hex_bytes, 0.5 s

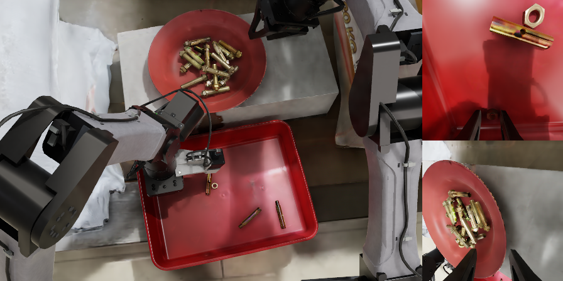R 86 736 479, -51 86 -2, 83 50 25, 38. L -99 888 244, 0 100 -2, 19 -2 -98, 23. Camera 907, -1 94 34, 100 1 0

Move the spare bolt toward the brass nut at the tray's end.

80080080080080080093C87F8636877F8802789C0B
